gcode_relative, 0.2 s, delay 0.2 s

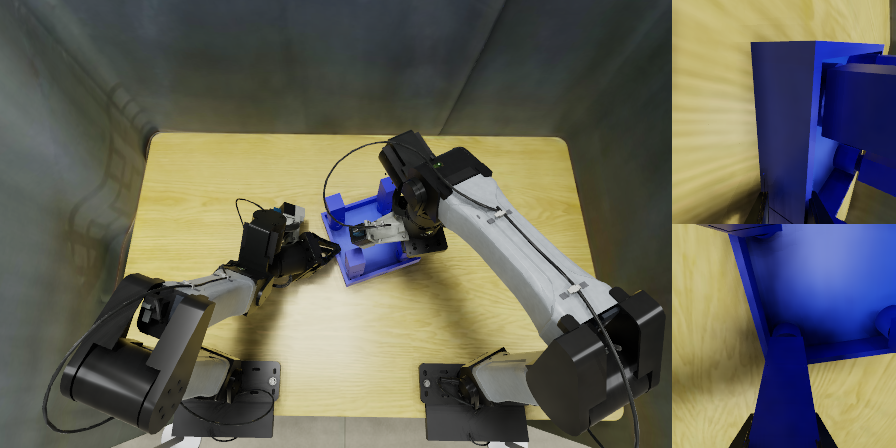R 248 -111 120, 1 -5 -100, 99 17 0, 29. L 250 37 23, 33 -74 -58, 20 -55 81, 23. Camera 39 25 781, 33 1 -94, 1 -100 0

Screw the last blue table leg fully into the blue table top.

T1 G91 G1 X-0.2 Y-0.1 Z-0.6 A0.0 B0.0 C-10.1 S0.0
T2 G91 G1 X-0.6 Y-0.1 Z0.0 A0.0 B0.0 C0.0 S18.9
